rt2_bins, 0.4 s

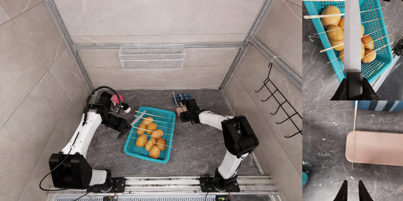R 416 -173 64, 54 14 -83, 24 -97 0, 18. L 250 193 205, 11 -59 -80, -52 -72 46, 23. Camera -133 54 883, 65 1 -76, 0 -100 -1

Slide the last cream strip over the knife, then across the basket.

0 132 129 117 126 130 126 204 128 128 128 128 128 128 255
